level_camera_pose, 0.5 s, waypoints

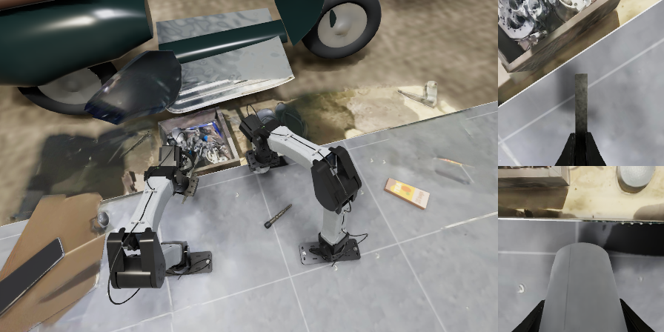R 32 882 479, -6 99 11, 95 3 30, 60. L -223 884 398, 8 95 31, 96 1 -29, 10. Camera 973, -1 88 48, 100 1 0
R508721370494599511595503530060 L444721349508595531596501471010

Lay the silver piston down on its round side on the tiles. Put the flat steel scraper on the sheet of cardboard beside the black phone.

R498721354483577561596500527019 L404720341492594532597500525000
